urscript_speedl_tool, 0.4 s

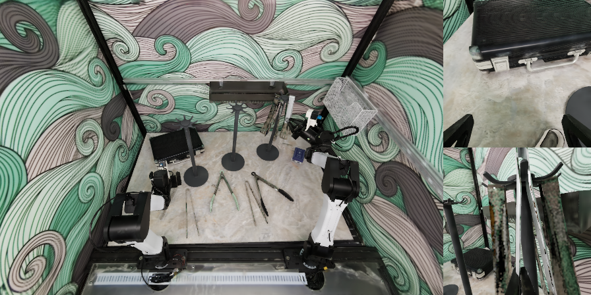R 325 580 669, -75 -27 60, 59 12 80, 2. L -284 823 506, -16 51 85, 98 1 18, 94. Camera 887, 0 76 65, 100 0 0

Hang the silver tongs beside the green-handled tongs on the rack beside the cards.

speedl(in_tool([-0.012, 0.001, -0.005, 0.00, 0.00, 0.00]), a=5) # right
rq_move(255) # right
speedl(in_tool([0.000, 0.000, 0.000, 0.00, 0.00, 0.00]), a=5) # left
rq_move(0) # left
